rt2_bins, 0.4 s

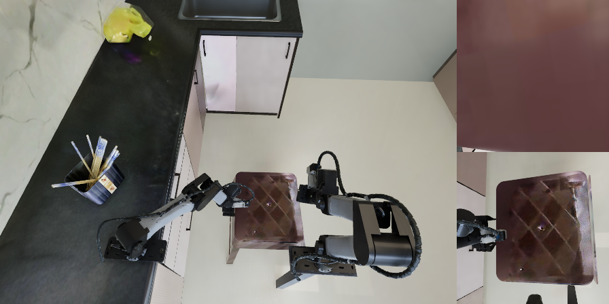R 253 -272 -5, 52 21 -83, 0 -97 -24, 0. L 341 -2 -423, 22 -24 -94, -97 1 -23, 93. Camera -158 -16 907, 54 4 -84, 6 -100 -1

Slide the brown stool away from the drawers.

0 128 128 128 128 128 128 255 127 134 135 129 126 135 3
